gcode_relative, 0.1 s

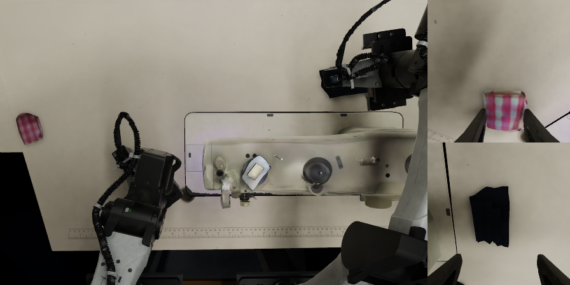R 470 -305 91, 13 0 -99, 98 15 13, 85. L 229 109 13, 0 0 -100, 59 -81 0, 41. Camera 371 4 741, -6 -2 -100, 0 -100 2

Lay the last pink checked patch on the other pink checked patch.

T1 G91 G1 X0.0 Y0.0 Z0.0 A0.0 B0.0 C0.0 S85.5
T2 G91 G1 X5.3 Y10.5 Z13.6 A0.1 B0.0 C-0.8 S38.1
